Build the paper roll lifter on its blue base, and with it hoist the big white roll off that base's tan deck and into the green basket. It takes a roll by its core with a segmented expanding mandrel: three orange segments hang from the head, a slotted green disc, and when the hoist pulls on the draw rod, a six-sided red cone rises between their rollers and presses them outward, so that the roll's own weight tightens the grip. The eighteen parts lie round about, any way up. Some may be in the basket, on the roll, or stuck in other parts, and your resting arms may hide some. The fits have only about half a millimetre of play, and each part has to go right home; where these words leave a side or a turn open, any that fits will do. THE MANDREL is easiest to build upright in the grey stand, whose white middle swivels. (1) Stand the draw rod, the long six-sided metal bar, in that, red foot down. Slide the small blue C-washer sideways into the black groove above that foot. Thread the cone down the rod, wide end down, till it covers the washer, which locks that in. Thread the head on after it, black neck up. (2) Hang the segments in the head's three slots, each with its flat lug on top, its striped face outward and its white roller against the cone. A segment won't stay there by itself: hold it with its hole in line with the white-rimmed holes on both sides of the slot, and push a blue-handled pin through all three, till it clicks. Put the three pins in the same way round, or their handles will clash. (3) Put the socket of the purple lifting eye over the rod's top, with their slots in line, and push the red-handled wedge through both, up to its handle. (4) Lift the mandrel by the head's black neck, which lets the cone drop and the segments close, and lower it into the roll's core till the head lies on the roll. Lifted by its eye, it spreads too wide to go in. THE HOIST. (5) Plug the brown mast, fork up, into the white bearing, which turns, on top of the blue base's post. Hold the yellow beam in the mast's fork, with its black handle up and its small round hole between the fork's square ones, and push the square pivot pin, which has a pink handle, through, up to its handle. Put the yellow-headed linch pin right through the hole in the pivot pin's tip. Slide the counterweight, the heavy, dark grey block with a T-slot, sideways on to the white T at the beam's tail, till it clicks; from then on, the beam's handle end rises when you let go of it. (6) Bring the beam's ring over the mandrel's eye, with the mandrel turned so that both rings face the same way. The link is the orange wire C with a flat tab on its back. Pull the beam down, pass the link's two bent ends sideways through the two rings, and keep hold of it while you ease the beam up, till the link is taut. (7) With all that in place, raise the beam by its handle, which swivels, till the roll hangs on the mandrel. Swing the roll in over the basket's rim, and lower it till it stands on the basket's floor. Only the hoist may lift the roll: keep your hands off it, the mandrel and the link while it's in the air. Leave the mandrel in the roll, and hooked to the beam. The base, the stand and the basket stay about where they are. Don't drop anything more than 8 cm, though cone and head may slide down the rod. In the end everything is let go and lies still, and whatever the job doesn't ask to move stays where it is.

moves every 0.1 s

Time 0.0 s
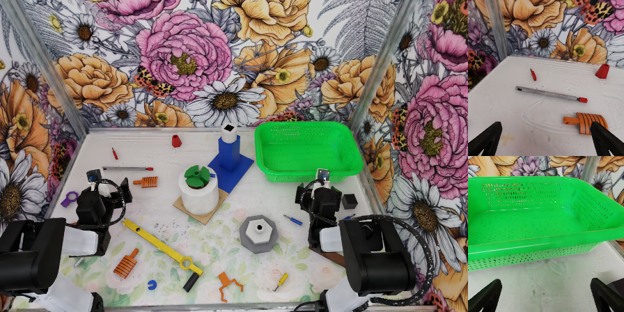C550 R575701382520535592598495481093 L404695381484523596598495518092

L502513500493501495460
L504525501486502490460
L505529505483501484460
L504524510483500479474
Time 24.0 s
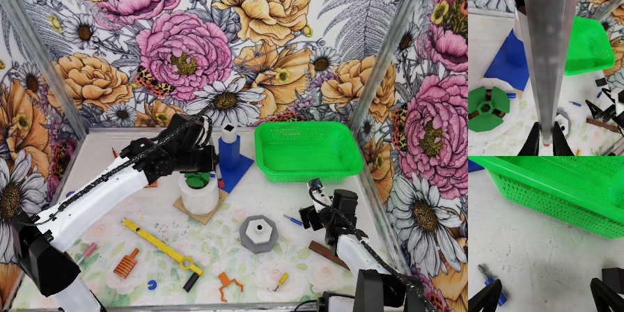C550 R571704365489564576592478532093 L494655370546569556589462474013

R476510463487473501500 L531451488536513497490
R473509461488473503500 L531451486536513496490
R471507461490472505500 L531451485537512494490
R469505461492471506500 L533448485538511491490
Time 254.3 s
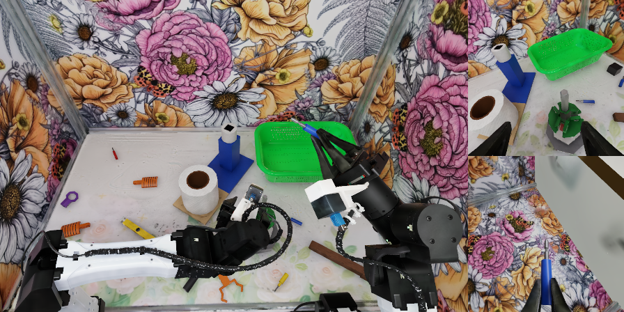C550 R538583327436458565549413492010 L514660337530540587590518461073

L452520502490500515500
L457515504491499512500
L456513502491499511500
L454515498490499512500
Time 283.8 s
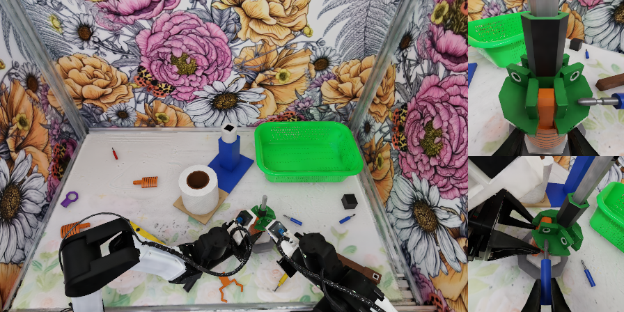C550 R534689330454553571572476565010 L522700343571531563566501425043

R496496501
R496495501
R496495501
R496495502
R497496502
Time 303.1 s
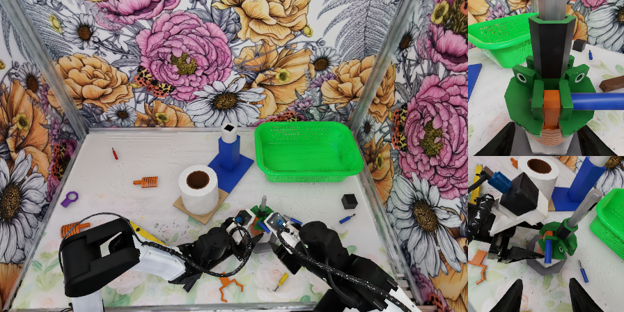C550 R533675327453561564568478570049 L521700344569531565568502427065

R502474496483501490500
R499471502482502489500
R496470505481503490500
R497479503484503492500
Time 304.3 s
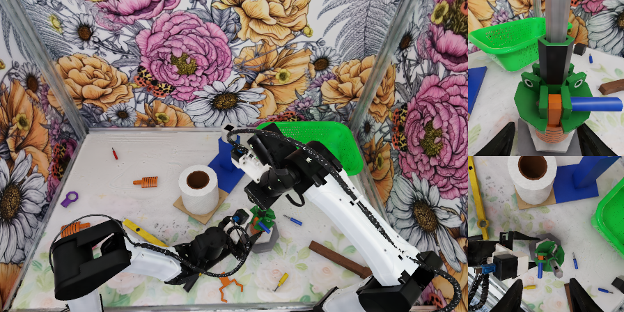C550 R519653346475590535569491572049 L519697343569529566569502427065

R492500522487505495500 L492505485498502501500
R491507526489505495500 L492499485499502499500
R492513526490505495500 L492496484499503498500
R496512516492504496500 L494499485499503498500
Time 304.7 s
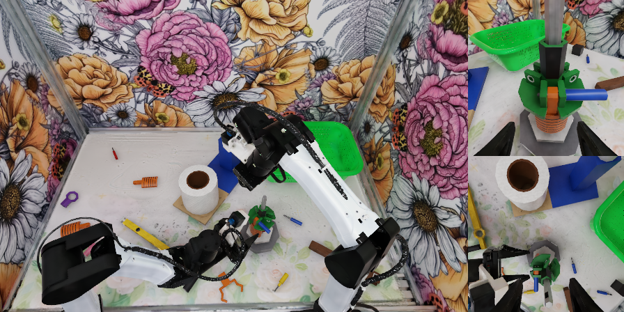C550 R515654356480593530572493570049 L517695341570528566568502427065

R499520510491504495500 L492500484499503498500
R502529505490504495500 L490501483499503498500
R506532499490503494500 L485500480499503497500
R509534495490502494500 L483498480500503496500
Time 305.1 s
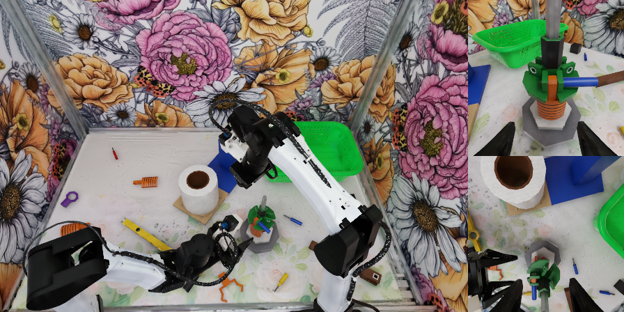C550 R514661360484596524573495568049 L513694337570528565567502426065

R510530492492501495500 L478501479500503496500
R509525492494501497500 L474505480499502497500
R509518491496501498500 L472511480498502499500
R509510491 L475513482498502500500
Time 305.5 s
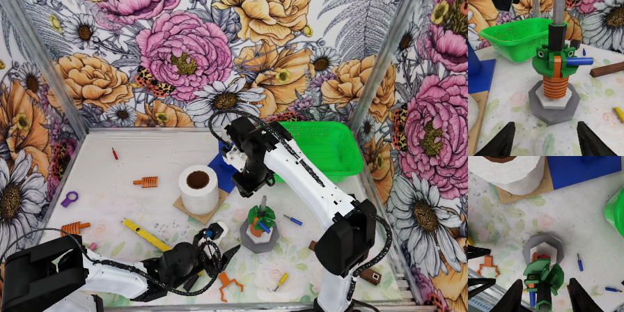C550 R516672358491598516574496568049 L502695332571528564567502426065

R508502491 L482513486
R510499489500501501500 L486513487498502500500
R511501487 L488512488498502500500
R511503486498501499500 L490509489498502500500
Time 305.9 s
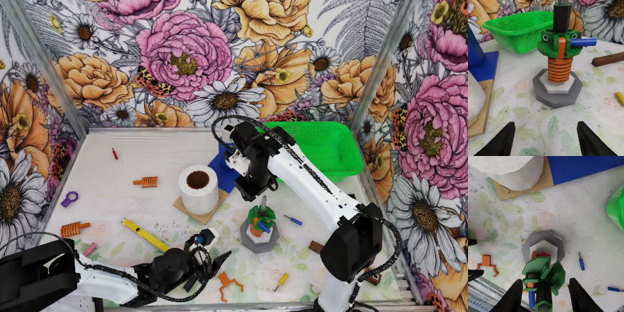C550 R518674357490598516574496567049 L497699330570531564567503426065

R510503487 L495506491
R509502488497501499500 L498505493
R510502487497501498500 L500505493
R510502487497501498500 L500506493
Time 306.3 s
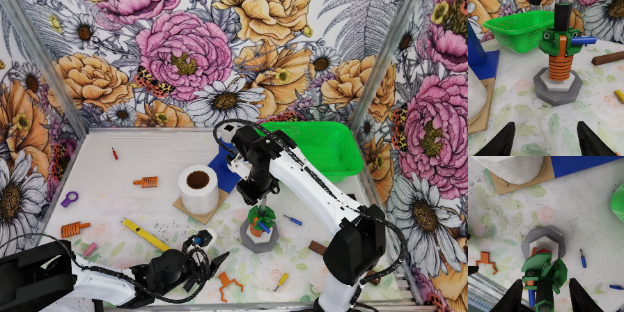C550 R519676355492599514574497567049 L496699329570531564567503426065

R511502486497501498500 L500505493
R511502486497501498500 L500505493
R509500489 L500504494
R508498491 L501503496
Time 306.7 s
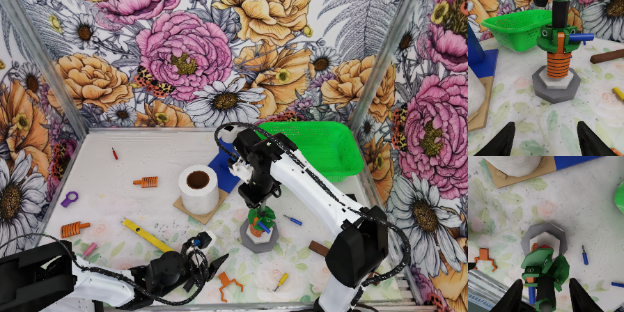C550 R521677353493599513574497567049 L496699328571531563566502425065

R507497493 L501502498
R507497493 L501502499
R507497493 L501503499
R506497492 L500504499
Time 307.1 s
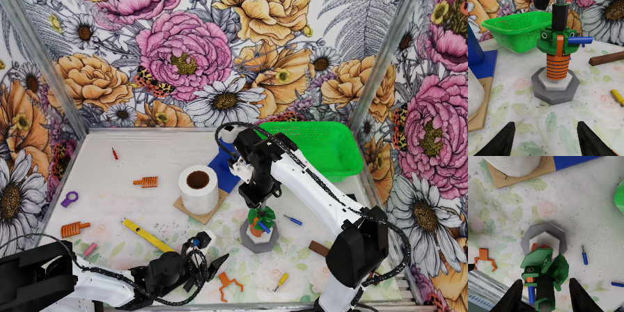C550 R521677353493599513574497567049 L496699328571530563566501425065

R506498492 L500504500
R505499493 L500503500
R504501495
R502502497
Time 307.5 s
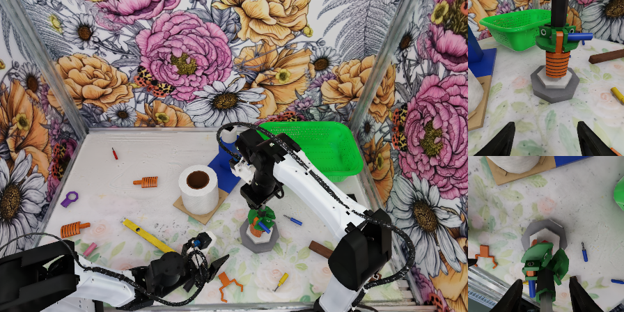C550 R522676351493599512574497567049 L496700327571531563566501425065

R501502498
R501501499
hold
hold
hold
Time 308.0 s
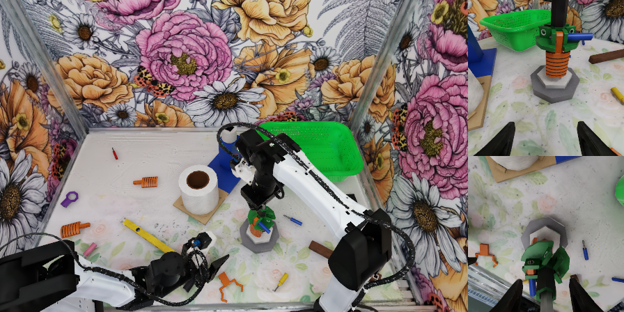C550 R522676351494599512574497567049 L496700327571531563566501425065

R502503497497500499486
R505506493495500497486
R506508491494500496493
R504507492495499497500
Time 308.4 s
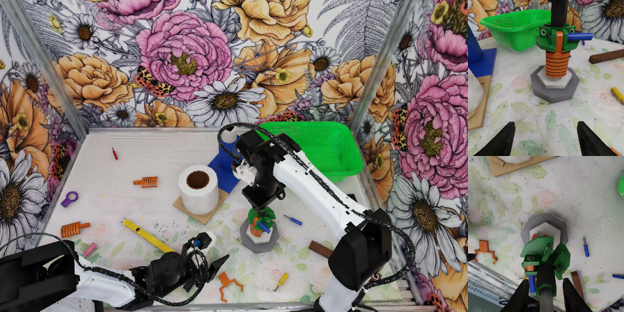C550 R524677349496600509575497567036 L496700327571531563566501425065

R504508494494499497500
R504509494494499497500
R504510494494499497500
R503512495493499496500
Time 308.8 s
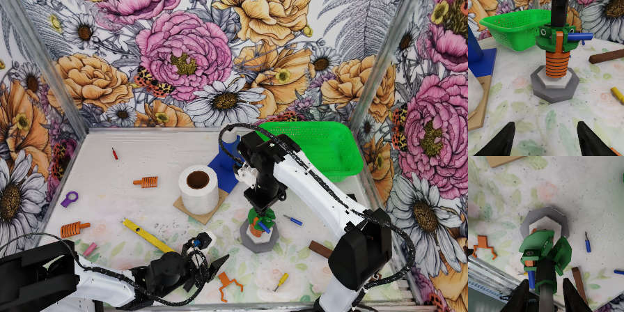C550 R525678348498600506575498566036 L496700327571531563566501425065

R502514497493499496500
R501512498494499497500
R500510499496499498500
R500508499497499499500
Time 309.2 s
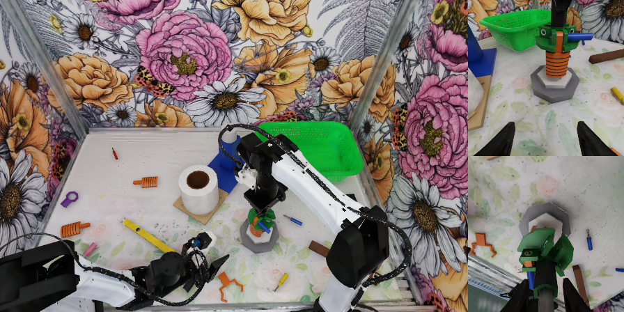C550 R526680347500600503575498566036 L496700327571531563566501425065

R500507499497499499500
R499506500497499499500
R498505500
R498505500
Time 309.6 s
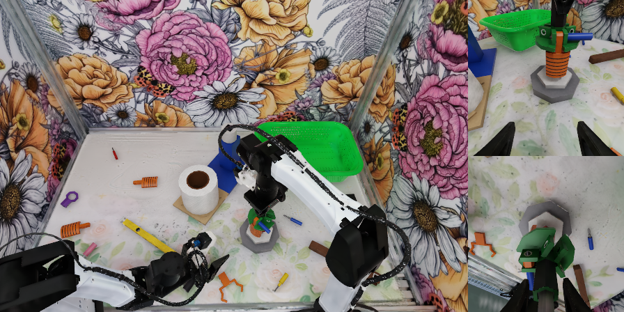C550 R526681347500600501575499566036 L496700327571531563566501425065

R499503500
hold
hold
hold
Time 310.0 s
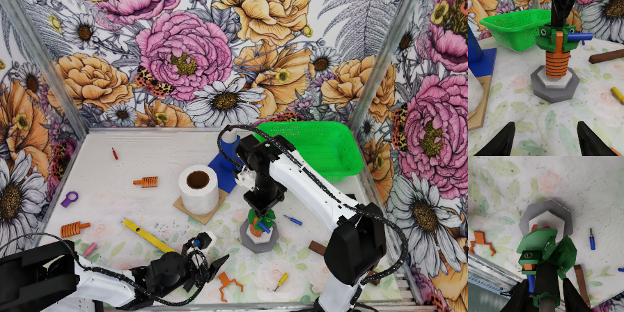C550 R526681347501600500575500566036 L496700327571531563566501425065

hold
R499499501501499500464
R499499502501500500464
R499500501501500500475
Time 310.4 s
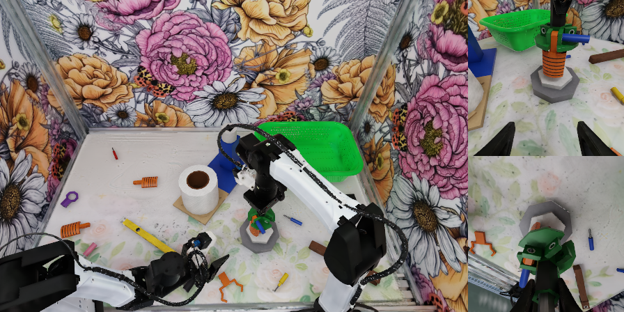C550 R526681347500600500574499567024 L496700327571531563566501425065

R500502500500500500476
R500502500500500500476
R500502500500500500476
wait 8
R500501500500493500490
R499500500500487500490
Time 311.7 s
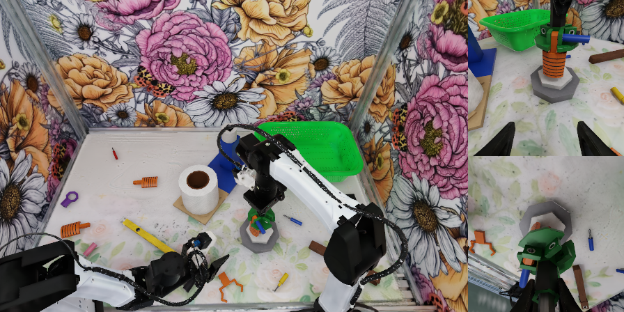C550 R526681347501600500573499569024 L496700327571531563566501425065

R499500500500480500490
R500500500500476500490
R500500500500474500490
R500500500500473500490
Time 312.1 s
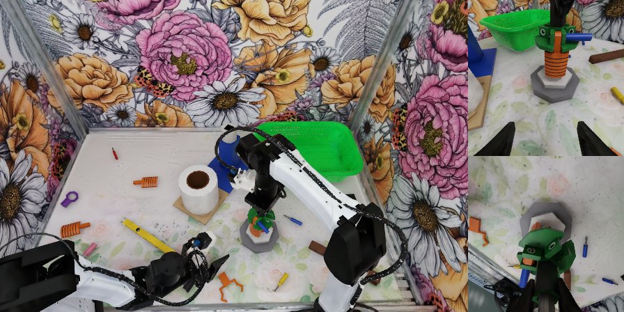C550 R526681347501600500557499582024 L496700327571531563566501425065

R500500500500472500490
R500500500500471500490
R500500499500471500490
R499500499500471500490
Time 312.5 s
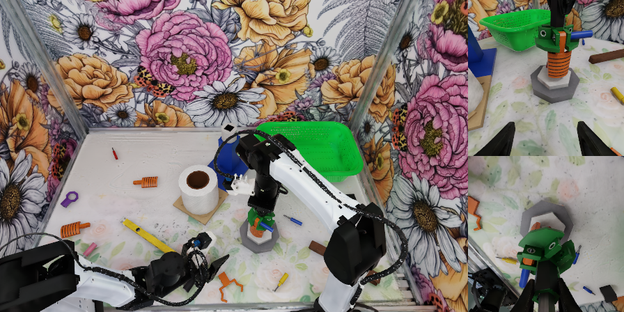C550 R526681347501600500533500594024 L496700327571531563566501425065

R499500499500471501490
R500500500500470501490
R500500499500470501490
R499500499500470501490
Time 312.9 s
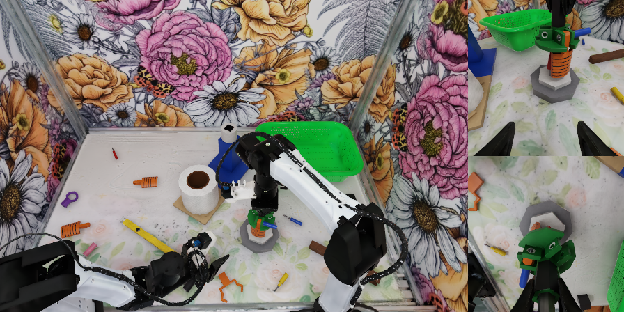C550 R526681347501600500509500600024 L496700327571531563566501425065

R499500499500471501490
R499500499500471501490
R499500499500471501490
R499500499500471501490
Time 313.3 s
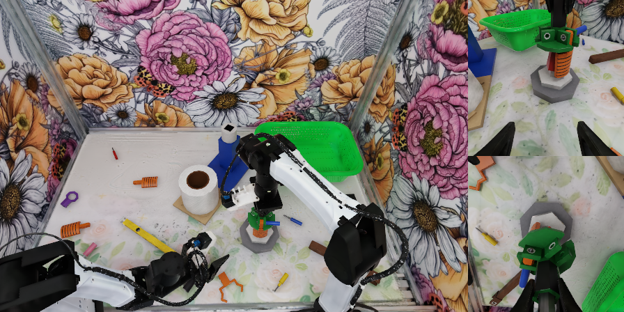C550 R525681347501600500478500598024 L496700327571531563566501425065

R499500499499471501490
R499500499499471501490
R499500498499470501490
R499500498499470501490
